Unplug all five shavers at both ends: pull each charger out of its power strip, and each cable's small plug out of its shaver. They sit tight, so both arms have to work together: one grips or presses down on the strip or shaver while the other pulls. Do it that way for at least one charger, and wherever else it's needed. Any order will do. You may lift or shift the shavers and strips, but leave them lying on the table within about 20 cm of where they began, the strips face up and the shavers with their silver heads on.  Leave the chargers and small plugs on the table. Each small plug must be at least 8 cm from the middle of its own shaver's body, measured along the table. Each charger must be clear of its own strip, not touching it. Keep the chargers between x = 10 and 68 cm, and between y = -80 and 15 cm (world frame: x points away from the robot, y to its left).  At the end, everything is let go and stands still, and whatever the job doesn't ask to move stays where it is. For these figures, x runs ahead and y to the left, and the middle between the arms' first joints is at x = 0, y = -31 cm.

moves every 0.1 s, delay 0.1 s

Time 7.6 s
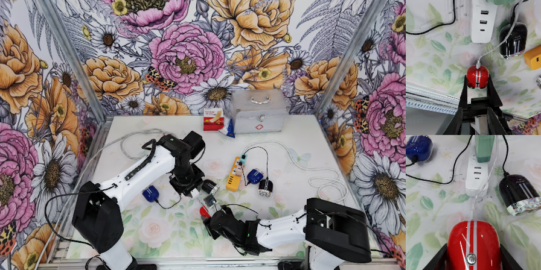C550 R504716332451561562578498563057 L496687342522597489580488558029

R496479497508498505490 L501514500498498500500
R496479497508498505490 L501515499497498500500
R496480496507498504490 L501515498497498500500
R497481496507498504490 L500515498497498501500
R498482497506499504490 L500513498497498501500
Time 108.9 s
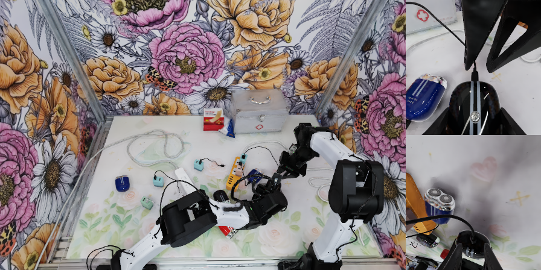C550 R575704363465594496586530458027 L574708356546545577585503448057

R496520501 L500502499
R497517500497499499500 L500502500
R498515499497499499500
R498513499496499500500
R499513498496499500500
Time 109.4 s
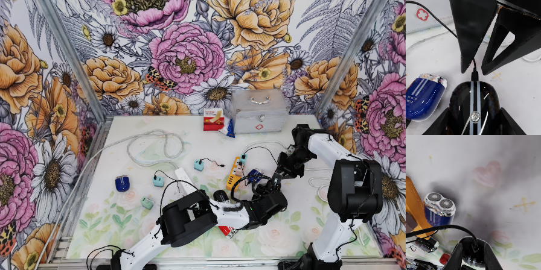C550 R574705364465594497586530459027 L574708356546545577585503448057

R499513498496499500472
R499512498496499499472
R499510498497499499490
R498506498498499500495 L502497499
R499503499499499500495 L502495499
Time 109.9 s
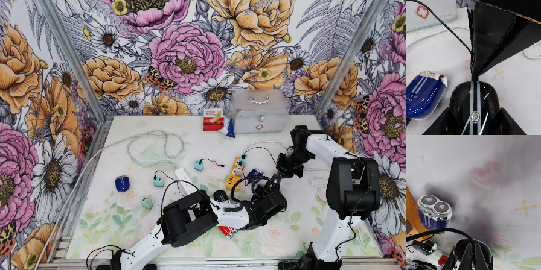C550 R574708364466594494586529458005 L574710356545546577585504448057

R499502499499500500495 L503494499
R502501502 L501495497
R504499507 L499495495
R507496511 L497496494
R509493515 L496495493
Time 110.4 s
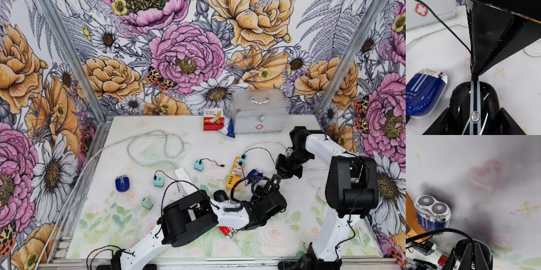C550 R573709363465593490586528457005 L573711356545547576585504448057

R511490519503499499495 L496494491
R513488522505499499495 L495494489
R513489522507500499495 L495495489
R515489524508501498495 L493496487
R516488526509502498495 L493497486
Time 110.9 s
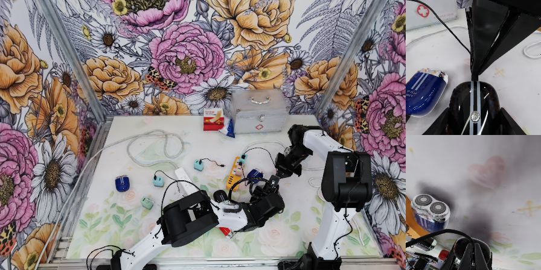C550 R573709363464592484587527458005 L573711356546544577585502448057

R518488529510502498495 L492498484
R519489530510502498495 L492500483499500503490
R521489533511503497495 L492501482499500503490
R523489535512503497495 L492502481499500504490
R523490535514503496495 L492503482499500504490
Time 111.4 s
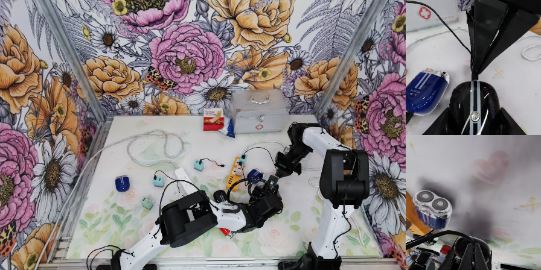C550 R574707367464592484587527458005 L572711354546543577585502448057

R517491523510502497495 L495498486499500503490
R509495510505500498495 L493493496
R507494507504500498495 L492492499499497501490
R507494507504499498495 L492492501499497501490
R506494506503499498496 L492492501500497501490
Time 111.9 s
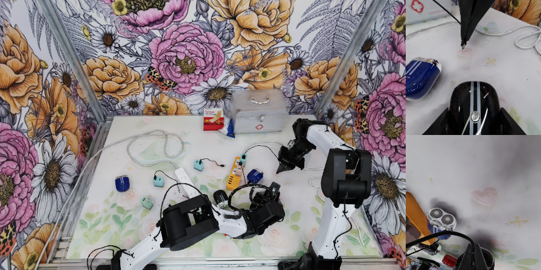C550 R577707372465593491586528458005 L572712350547545576584502446057

R506494506503500499495 L493492501
R505495504 L495495500
R504497501 L497500500
R502498500 L498504500
R500498500 L499504500
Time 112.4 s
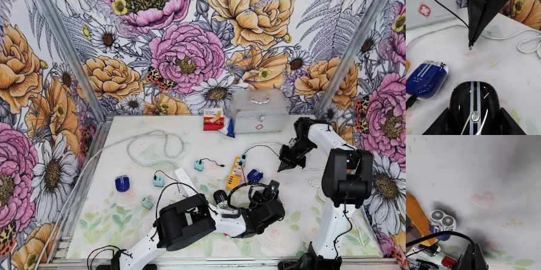C550 R579706373466594492586528458005 L571710350546545577585503448057

R500498500 L500503499
hold
R500498500
R500498500
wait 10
R496504510499501495496 L493500487495503501490
R493510520497502490496 L485499474489505503490
R494511518497502491496 L487497476490504502490
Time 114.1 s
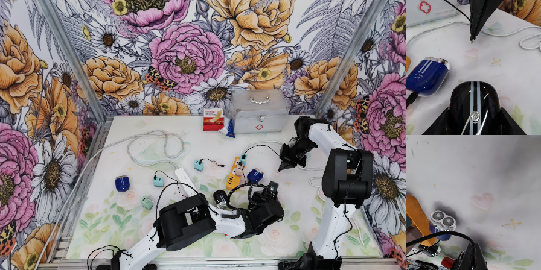C550 R580704376468595496587527459005 L567713348544549575585504447057

R491525516492503489496 L490487471488506500490
R493532510489505488496 L493486469487507499490
R495529511490505488496 L490493471487507501490
R495528508491505487496 L491498472486507502490
R496526505491505486496 L491503475485507503490
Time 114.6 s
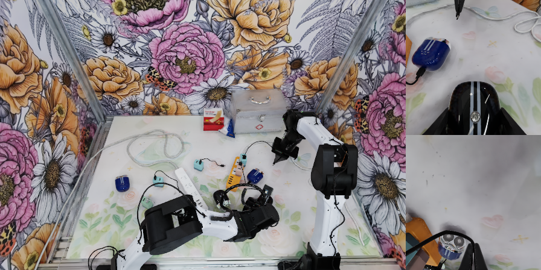C550 R576709385481598493588514456005 L562710339548559565582497442057

R497526505491505486496 L491504476485507504490
R498528501492504490496 L494506481489505503490
R500528495492504493496 L497506487493504501490
R502527492493503495496 L499507491495503500490
R501525493494502496496 L500505493497502500490
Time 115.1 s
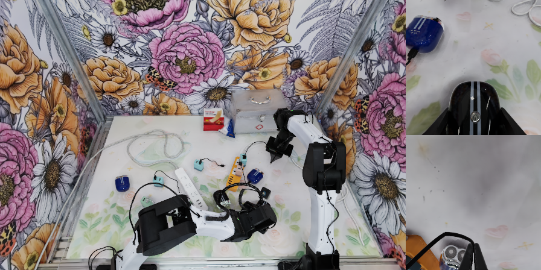C550 R575712388488599491588506453004 L560713334548566557580494440057

R500528493494502497496 L502503495
R500530493494501497496 L503505496
R500530493494501497496 L503506496
R500530493494501498496 L503507496
R500529493494501498496 L502509496
